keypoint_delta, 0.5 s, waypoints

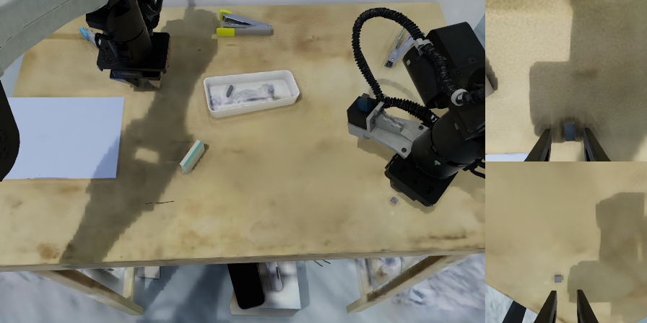R 226 504 230, -3 99 12, 65 -7 76, 20. L -159 542 431, 0 99 13, 100 0 -5, 31. Camera 555, 1 89 45, 100 -1 0

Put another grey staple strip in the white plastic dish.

R498507501495501483511501502 L500500500494500500506500500
